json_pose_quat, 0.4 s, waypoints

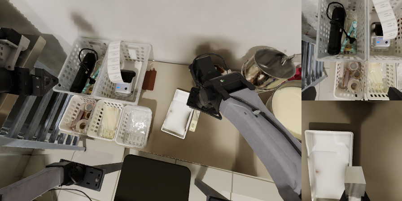R 350 -126 114, 20 0 -98, -15 -99 -3, 14. L 275 357 318, 51 0 -86, 1 -100 0, 92. Camera 140 -34 671, 33 16 -93, 20 -98 -10
{"right": {"position": [0.350, -0.126, 0.114], "rotation": [0.010, -0.992, 0.075, -0.102], "gripper": 0.014}, "left": {"position": [0.275, 0.357, 0.318], "rotation": [0.001, -0.965, -0.006, -0.262], "gripper": 0.092}}

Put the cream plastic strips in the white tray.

{"right": {"position": [0.349, -0.109, 0.103], "rotation": [-0.010, -0.990, 0.093, -0.103], "gripper": 0.008}}
